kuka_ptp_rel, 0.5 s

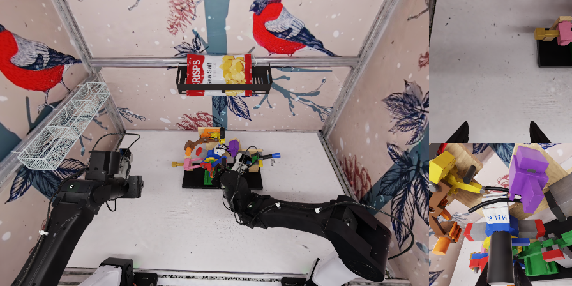R joints 54 91 48 25 34 56, 345 -1 191, 92 30 -25, 4 -72 -70, 21. L joints -3 54 59 -58 -2 -4, 250 295 215, 60 1 -80, 1 -100 0, 59. Camera -120 -6 802, 70 4 -72, 3 -100 -2

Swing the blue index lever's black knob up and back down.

R: PTP_REL {A1 -2.22, A2 3.50, A3 -8.19, A4 15.88, A5 -3.50, A6 7.56}
R: GRIP(19.7)
L: GRIP(59.6)
